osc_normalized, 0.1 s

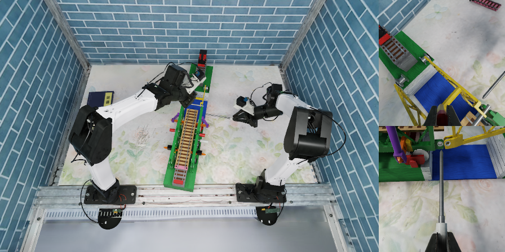R 314 -221 108, 16 76 -63, 98 -21 -1, 11. L 383 -30 197, 52 -57 -63, -81 -56 -16, 12. Camera -171 13 890, 49 -3 -87, -1 -100 2

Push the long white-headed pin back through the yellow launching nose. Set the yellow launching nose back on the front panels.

[0.000, 0.000, 0.000, 0.000, 0.000, 0.000, 1.00, 0.000, 0.000, 0.000, -0.006, 0.010, 0.000, 1.00]
